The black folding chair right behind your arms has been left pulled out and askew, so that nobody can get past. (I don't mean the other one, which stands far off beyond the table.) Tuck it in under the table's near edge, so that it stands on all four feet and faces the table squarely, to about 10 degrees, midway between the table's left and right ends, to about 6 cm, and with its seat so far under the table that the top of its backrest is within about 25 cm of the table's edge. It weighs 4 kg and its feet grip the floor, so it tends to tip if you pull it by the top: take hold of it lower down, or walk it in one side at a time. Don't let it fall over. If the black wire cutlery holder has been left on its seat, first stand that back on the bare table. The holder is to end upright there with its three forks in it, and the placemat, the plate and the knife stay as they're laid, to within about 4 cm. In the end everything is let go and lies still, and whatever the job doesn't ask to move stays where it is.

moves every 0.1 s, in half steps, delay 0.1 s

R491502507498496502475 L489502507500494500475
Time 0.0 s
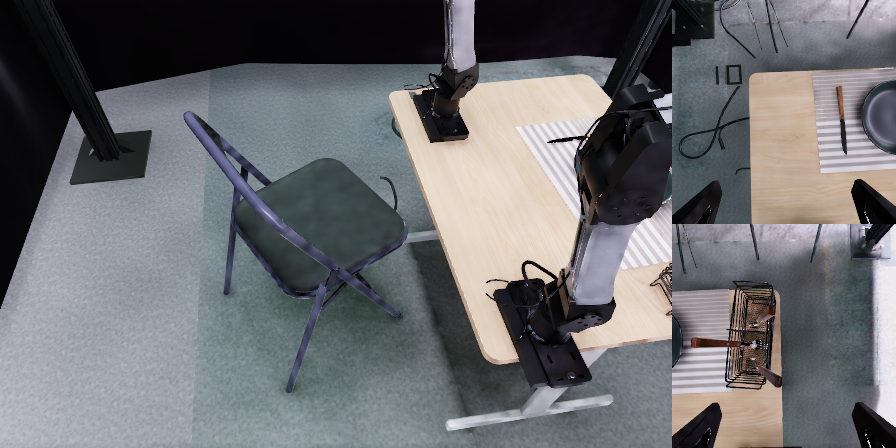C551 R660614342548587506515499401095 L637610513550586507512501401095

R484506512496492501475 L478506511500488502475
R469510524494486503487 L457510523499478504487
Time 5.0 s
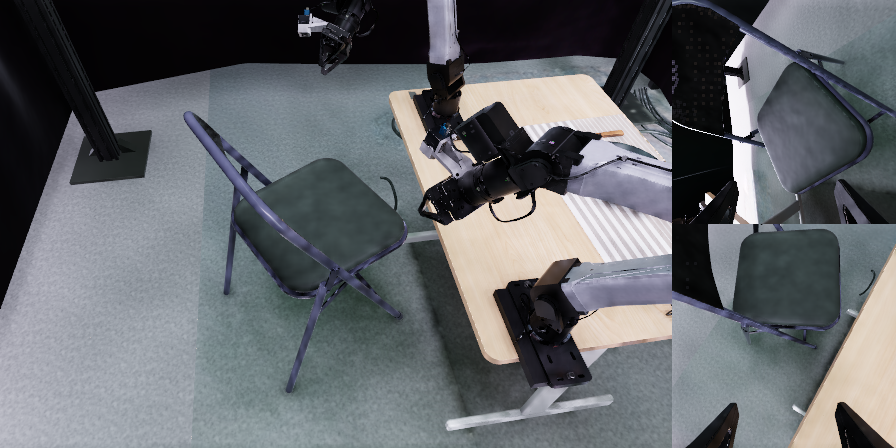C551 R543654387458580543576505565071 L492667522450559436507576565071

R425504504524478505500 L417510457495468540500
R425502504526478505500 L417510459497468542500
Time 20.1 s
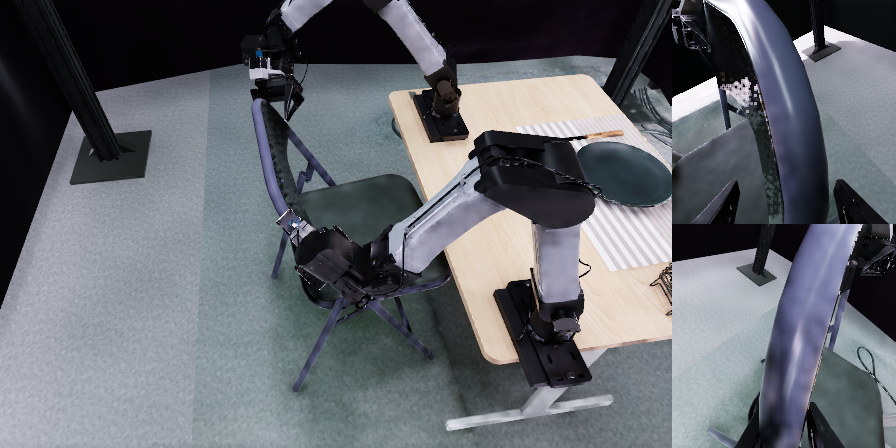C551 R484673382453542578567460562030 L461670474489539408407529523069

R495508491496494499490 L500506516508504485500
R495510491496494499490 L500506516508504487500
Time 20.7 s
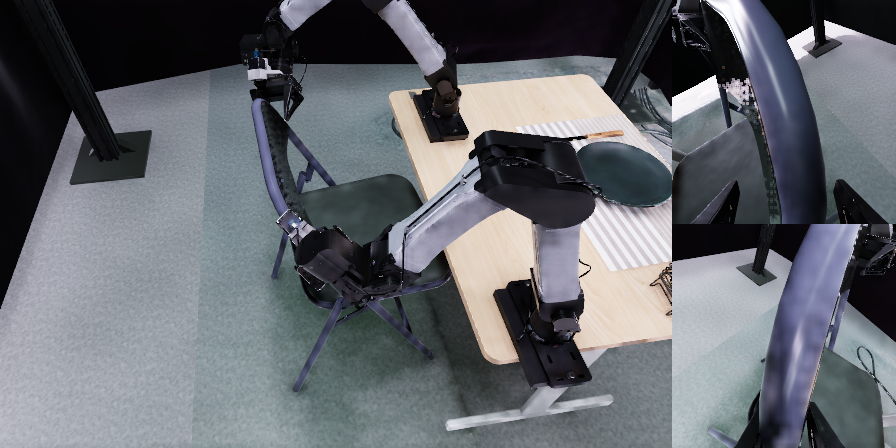C551 R484673382453542578567460562030 L461670474490541409408532524069

R495508491496494499490 L503506506503502492500
R495508491496494499490 L501504504
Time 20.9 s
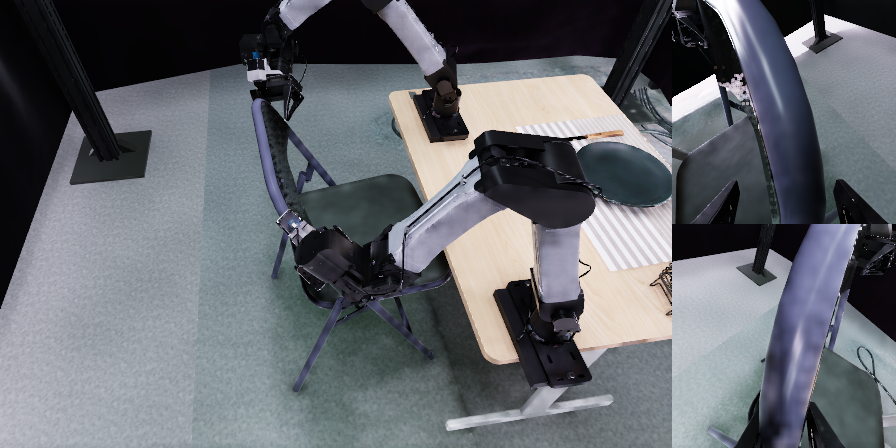C551 R484673382453542578567460562030 L461671474491542410409533525069

R495508491496494499490
R495508491496494499490
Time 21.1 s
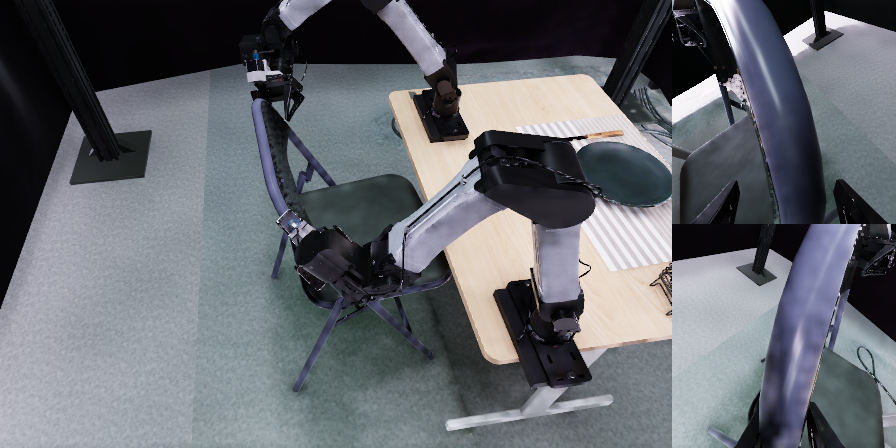C551 R484673382453542578567460562030 L461671475492543410410535525069

R495508493496494499490
R495508493496494499490
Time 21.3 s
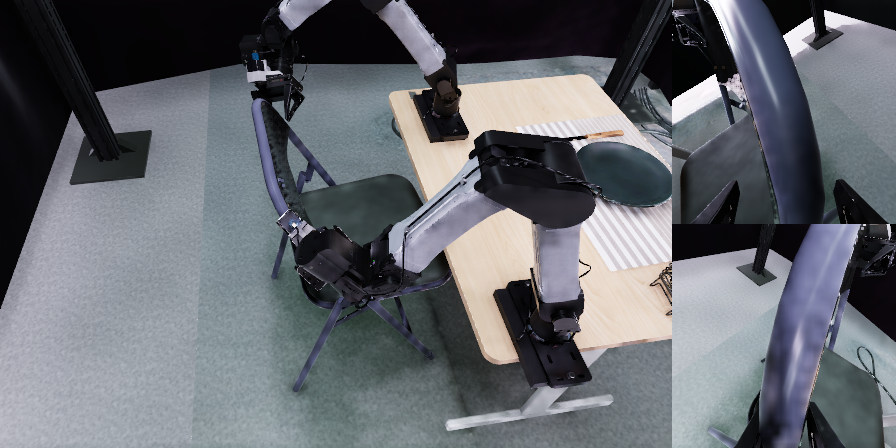C551 R484673382453542578567460562030 L461672475492543410410536526069

R495508493496494499490
R495508493496494499490
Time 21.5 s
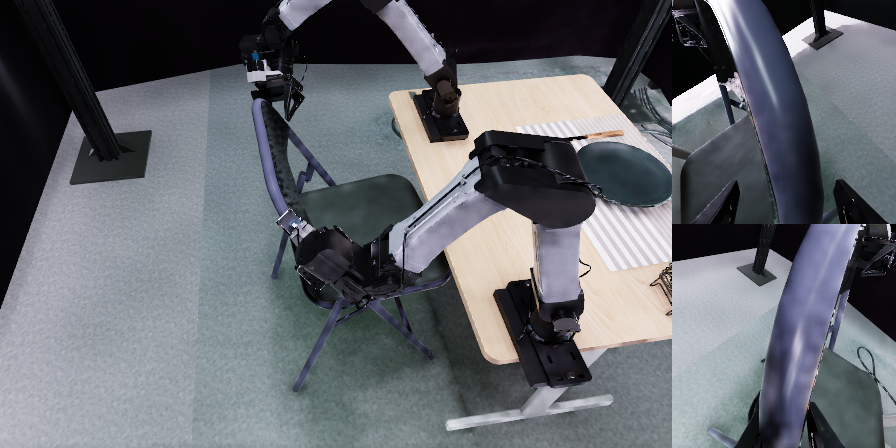C551 R484673382453542578567460562030 L461672475492543410410536526069

R495508493496494499490
R495508493496494498490
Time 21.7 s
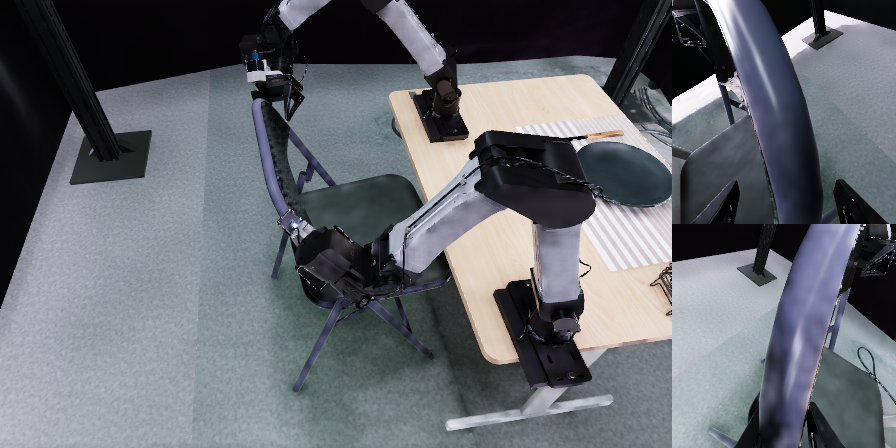C551 R484673382453541578567460562030 L461672475492543410410535526069

R495508493494496497490 L500498500500500502460
R495508493494496497490 L500498500500500502460
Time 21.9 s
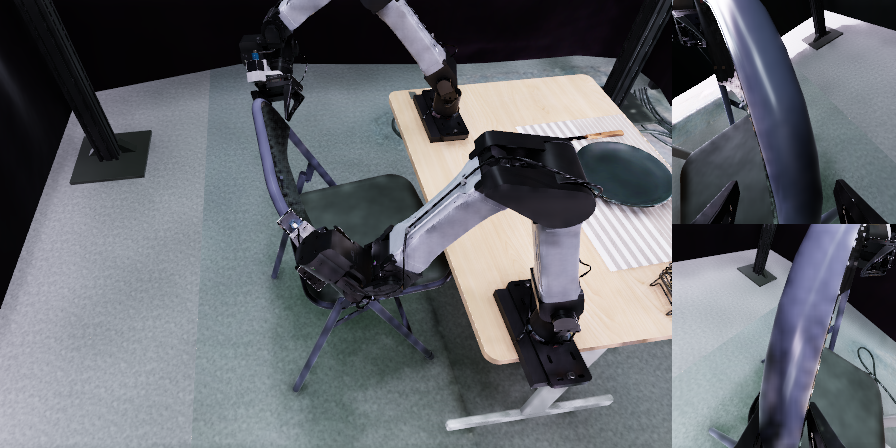C551 R484673382453541578567460562030 L461672475492543410410535526060

R495508493494496497490 L500498500500500502460
R495508493496496498490 L500498500500500502469
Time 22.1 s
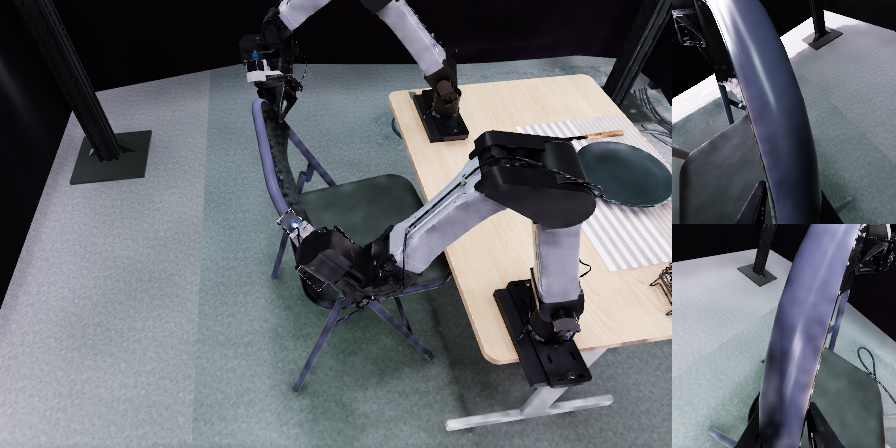C551 R484673382453541578567460562030 L461672475491544410410535526031

R495508493496496498490 L500498500498500502470
R495508493494496497490 L500498500498500502470
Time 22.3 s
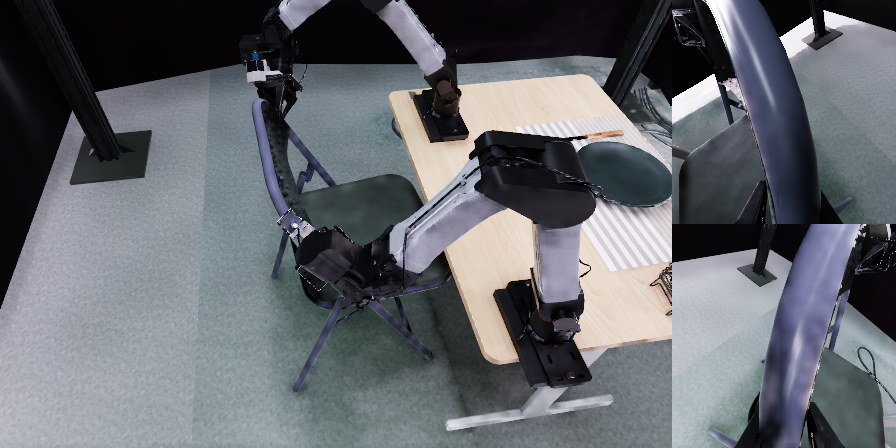C551 R484673382453541578567460562030 L461672475491544410410535526030

R495508493494496497490 L500498500500500502470
R497508492496496499490 L504500499
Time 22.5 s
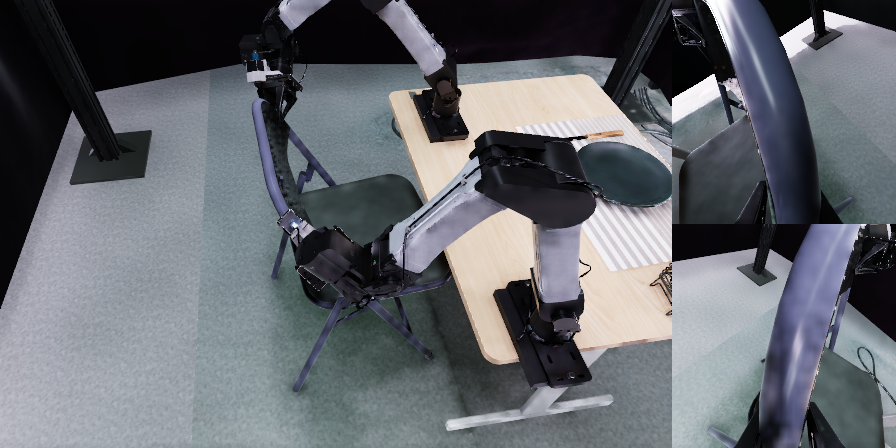C551 R484673382453542578567460562030 L461672475491544410410535526030

R499508492496496499490 L508502499
R507508491 L518504498498502500490
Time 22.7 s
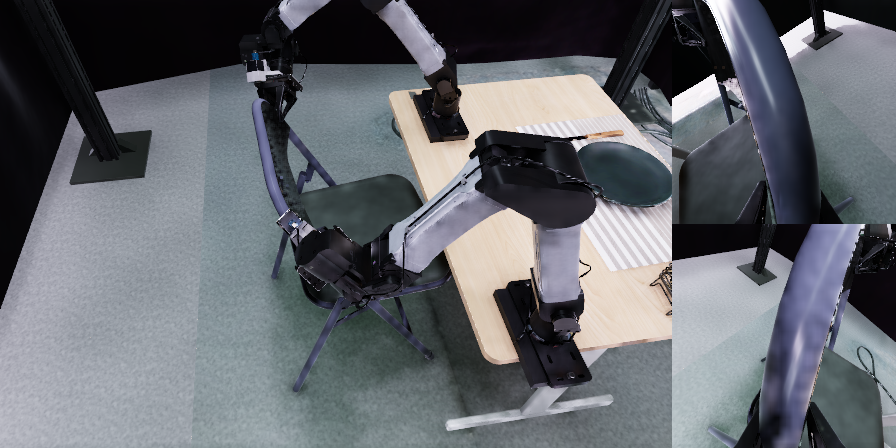C551 R484673382453542578567460562030 L461672475491544410410535526030

R515508490 L529506498
R526508487496498501490 L543508495500504498490
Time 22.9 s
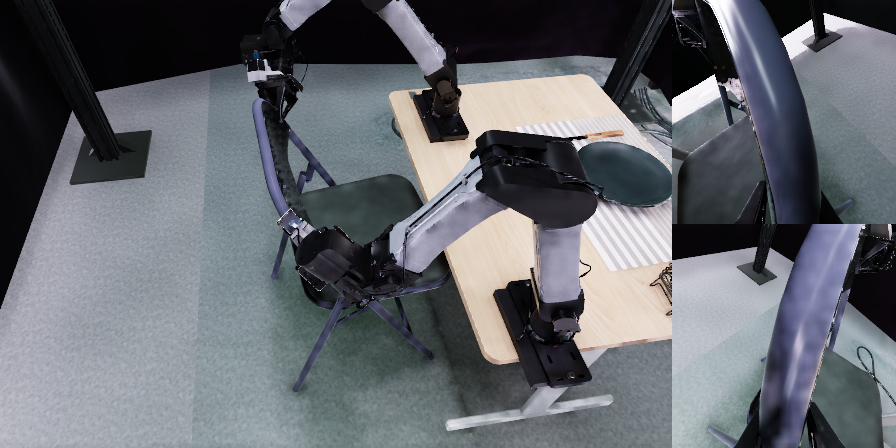C551 R485673382453542578567460562030 L462671475491542410409534525030

R534508488 L555510497502504496490
R544508486496502499490 L569510495505504495490
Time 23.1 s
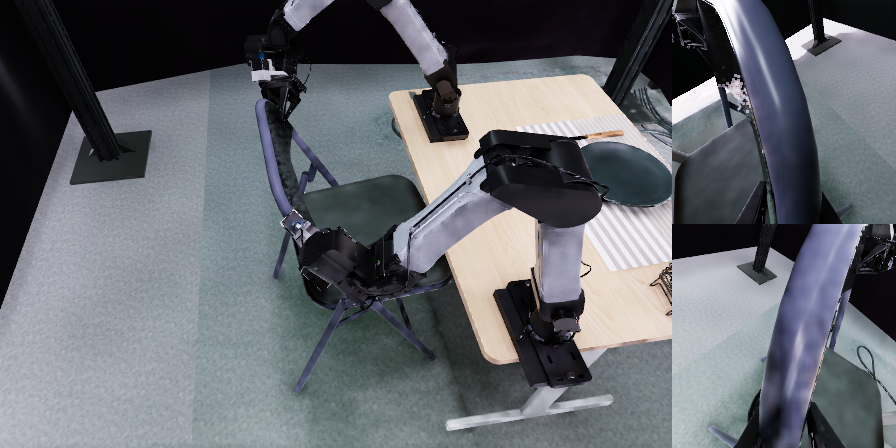C551 R487673381453542578567460562030 L464671474489541409409533526031

R551508482 L577510494507504493490
R557508481498506502490 L586510493507506493490
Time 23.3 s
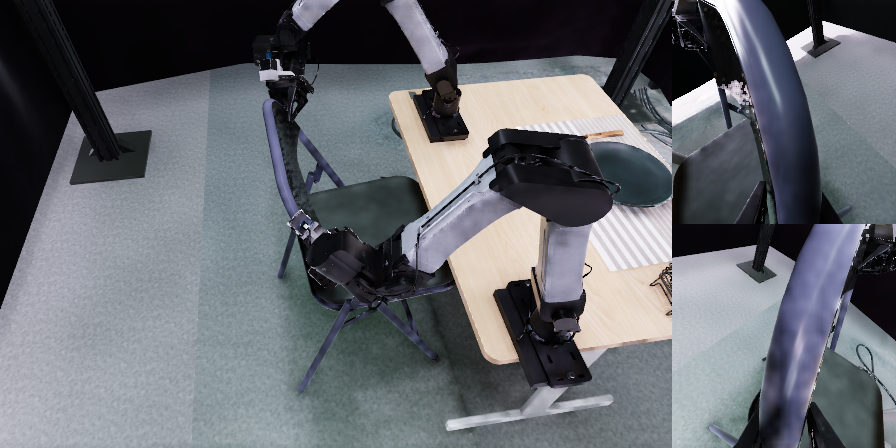C551 R489673381453543577567460563030 L467671474488540409409532527031

R563508482498506502490 L592510494507506493490
R563506480498508502490 L594510494507506493490
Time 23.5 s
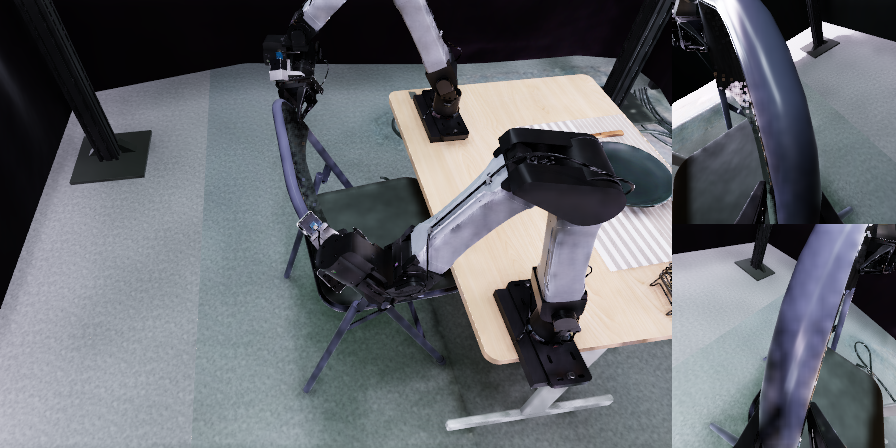C551 R494673380454543578567460562030 L474671474485539409410533529031

R563506480498508502490 L592510494509506493490
R565506480500508502490 L592510494509506493490
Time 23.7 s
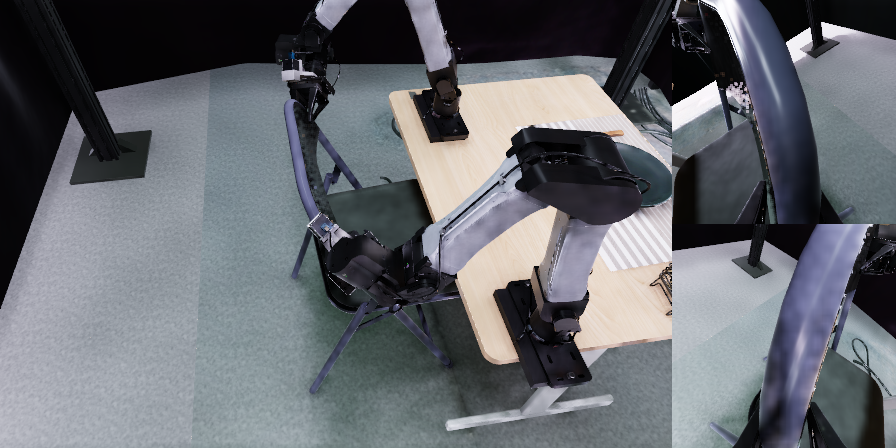C551 R499673379456544578568460561031 L481671473484539409411533530031

R565506480499508504490 L592508494509504493490
R546504484499506504490 L567508497509502495490
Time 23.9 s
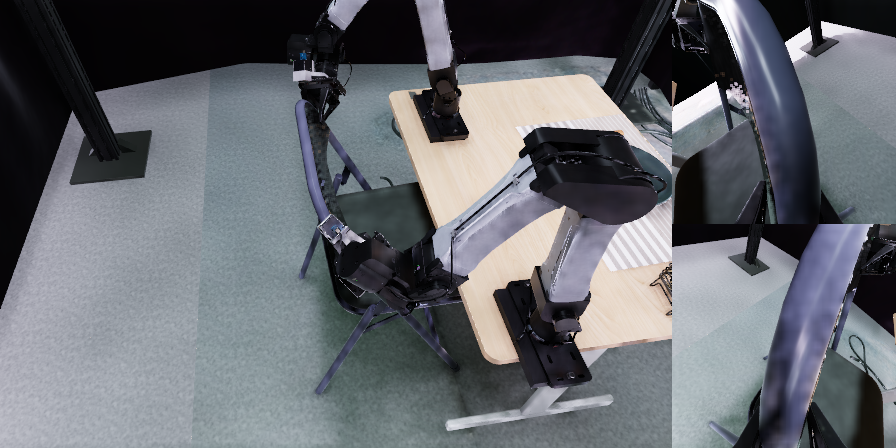C551 R503673378457544579569459560031 L487671473482539410412534532030

R542504485499506504490 L561508496509502495490
R538504487499506504490 L557508497508502497490
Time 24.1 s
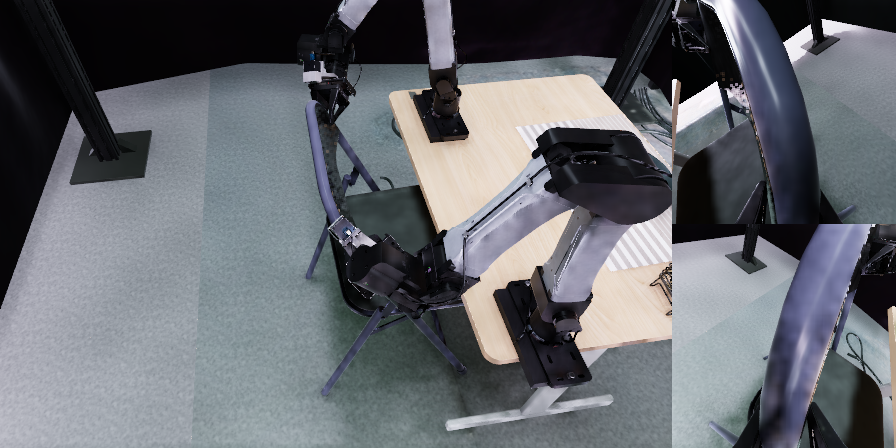C551 R507673377458544579569459559031 L492671472482540410412535533030

R542504487499508504490 L561508496508502497490
R534504488499506504490 L551508496508500497490
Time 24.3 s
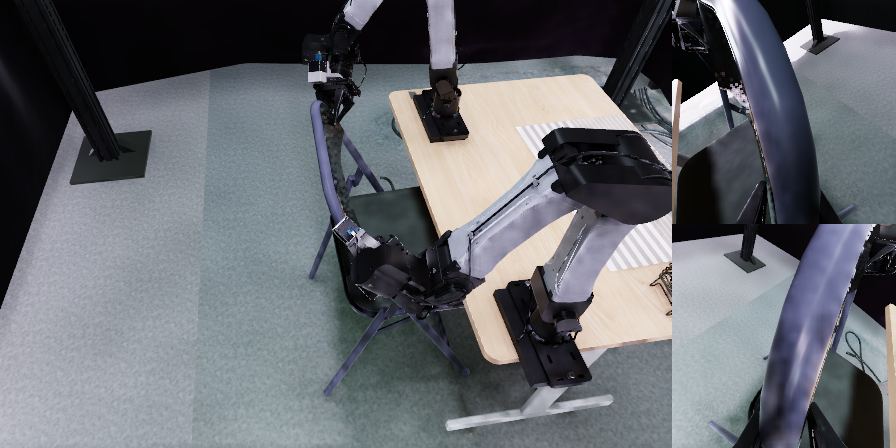C551 R509673377458544580570459559031 L495671472481540410413535534030

R528504489499506506490 L543508497508500497490
R526504489499504506490 L538508499506500499490
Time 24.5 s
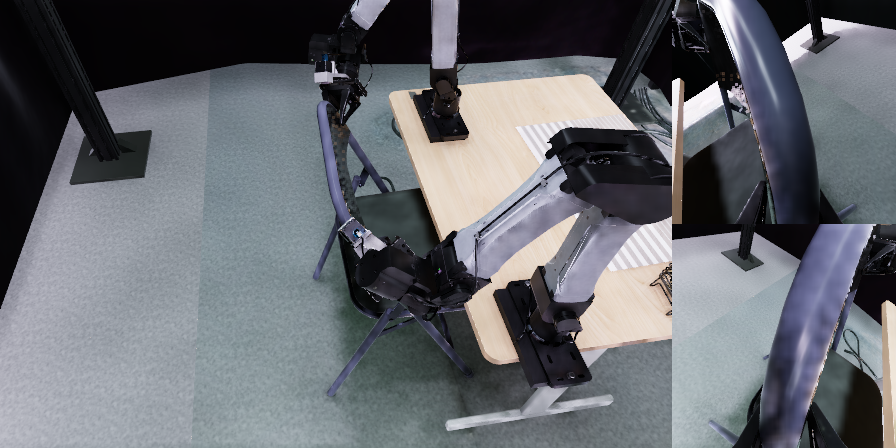C551 R512673376459544580570459558031 L498671472480540411413535535030

R526504489499506506490 L541508497506500499490
R525504491499506506490 L539508497506500499490
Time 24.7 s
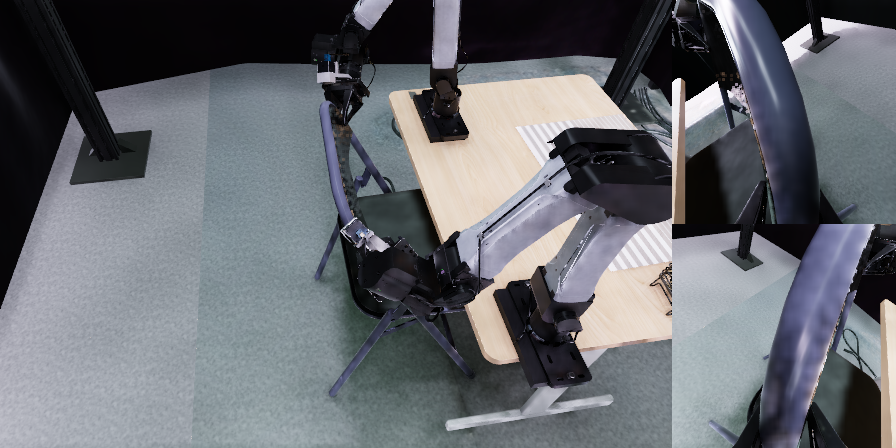C551 R513673376460544580570459558031 L500671471480540411413535535030

R523504491499506506490 L536508499508500499490
R523504491499504506490 L534506498508500499490
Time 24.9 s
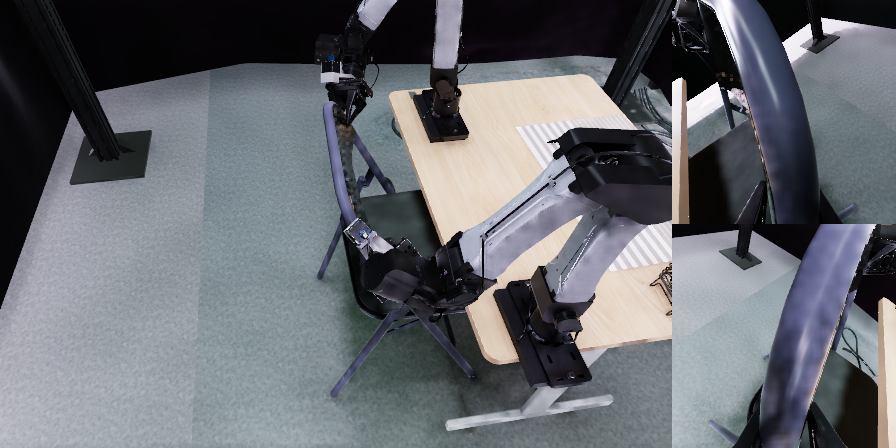C551 R514673376460544580571459558031 L502671471480540411413535536030

R523504491499504506490 L536508499508500499490
R519504492499504506490 L530506500508498499490
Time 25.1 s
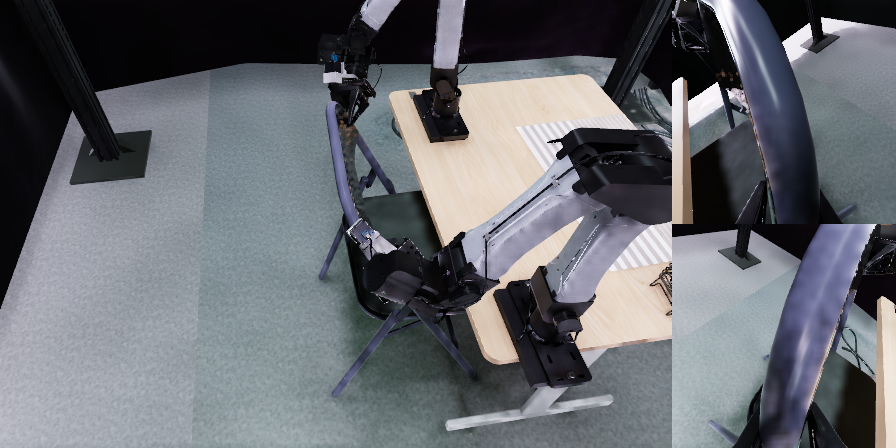C551 R515673376460544581571459557031 L503671471479540411414535536030

R515502494499504506490 L524506501506498499490
R511504493499504506490 L518506500506498499490
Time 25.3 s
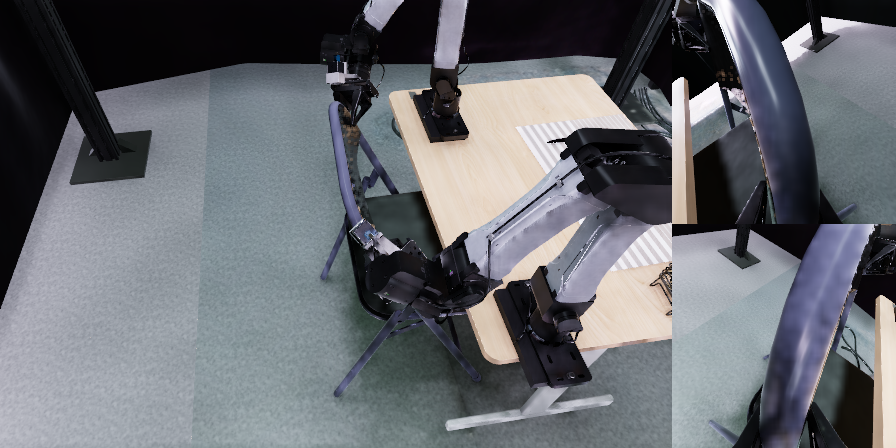C551 R516673375461544581571459557031 L505671471479540411414535536030

R511504493499504506490 L518506500506498499490
R511502493499504506490 L518506500506498499490
R511504493499504506490 L518506500506498499490
